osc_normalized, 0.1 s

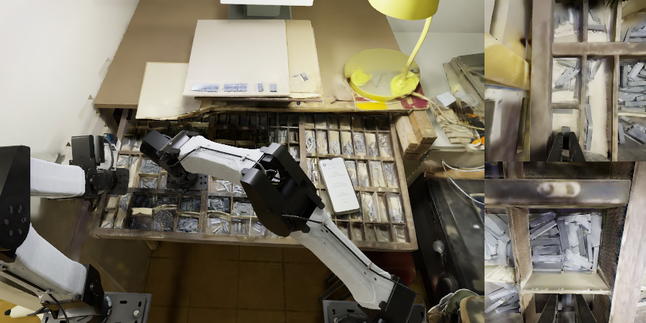R 336 136 -6, 31 0 -95, 0 -100 0, 17. L 330 339 19, 55 10 -83, 2 -99 -11, 8. Camera -104 -12 736, 58 1 -82, 3 -100 1

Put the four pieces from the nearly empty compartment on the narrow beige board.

[0.001, 0.002, 0.029, 0.004, -0.004, 0.000, 0.69, 0.010, -0.001, 0.027, 0.001, -0.026, 0.000, 0.88]
